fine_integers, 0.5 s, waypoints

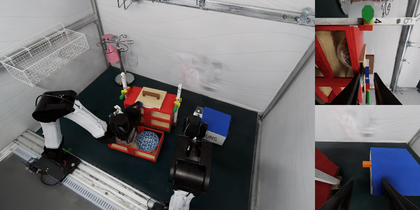R 439 -240 108, 91 5 -42, 6 -100 1, 66. L 348 47 182, 99 15 0, 0 1 100, 31. Camera -134 -299 817, 61 30 -73, 44 -90 0
43903,-24047,10803,-26259,-921,-16828,6632,34805,4733,18248,11277,13179,13163,3121

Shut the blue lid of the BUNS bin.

43881,-24134,10135,-26422,-716,-16820,6604,34817,4762,18270,11280,13178,13166,3132
